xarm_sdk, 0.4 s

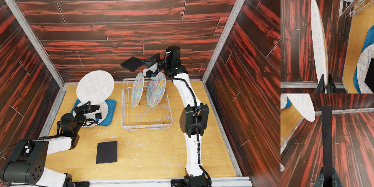R 565 -88 361, 40 90 -14, 10 10 99, 12. L 409 238 193, 97 -25 -5, -7 -8 -99, 6. Camera -110 -69 898, 64 0 -77, -2 -100 -2
right.set_servo_cartesian([565.2, -87.6, 361.5, 97.8, -2.6, 155.6])
right.set_gripper_position(109)
left.set_servo_cartesian([409.0, 237.8, 192.6, -92.8, -5.3, -104.5])
left.set_gripper_position(53)

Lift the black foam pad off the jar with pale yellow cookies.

right.set_servo_cartesian([554.7, -34.3, 347.4, 96.5, -3.7, 162.2])
right.set_gripper_position(0)
left.set_servo_cartesian([386.2, 263.7, 180.2, -93.1, 3.5, -110.5])
left.set_gripper_position(0)
